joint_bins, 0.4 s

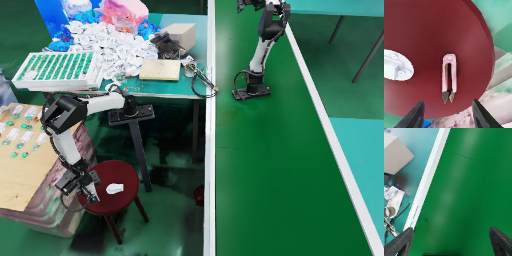R joints -13 78 99 -83 -7 -11, 280 -349 311, 48 2 -88, 2 -100 -1, 94. L joints 132 151 68 -11 5 -65, -205 558 -225, 12 1 -99, -30 95 -3, 59. Camera -878 268 867, 63 -19 -75, -27 -96 2

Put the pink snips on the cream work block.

128 128 128 128 128 128 255 131 134 128 135 127 129 159
